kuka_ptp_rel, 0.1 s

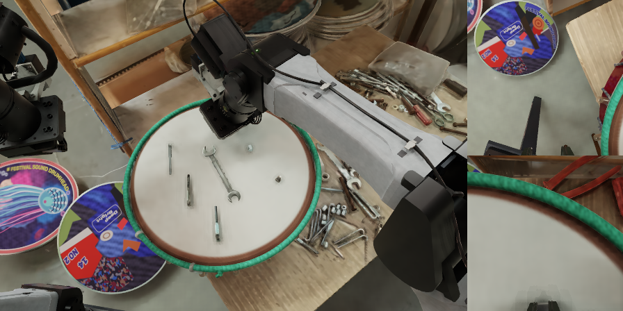R joints 47 129 127 -59 1 2, 375 91 166, 34 34 -88, 71 -71 0, 9. L joints 2 75 87 -89 -4 -17, 234 332 251, 22 9 -97, 33 -94 -1, 21. Camera -8 -26 655, 53 15 -84, 15 -98 -8

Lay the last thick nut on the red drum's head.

R: PTP_REL {A1 0.00, A2 -0.04, A3 0.02, A4 0.06, A5 0.02, A6 -0.05}
R: GRIP(30.2)
L: GRIP(20.3)
